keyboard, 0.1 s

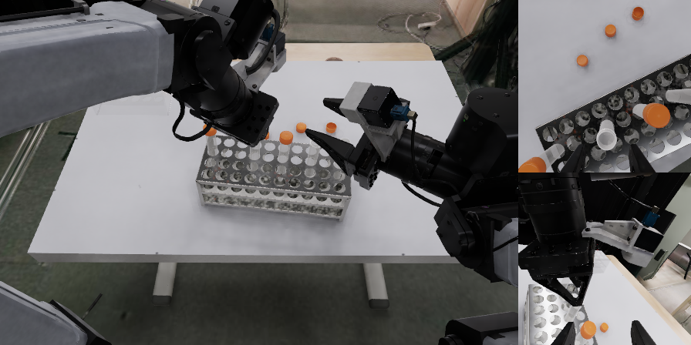R 83 341 331, -81 7 58, 51 -40 76, 45. L -12 401 374, 26 88 39, 84 0 -55, 36. Camera 549, 0 81 59, 100 0 0

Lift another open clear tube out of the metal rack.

L> d1 f7 w1
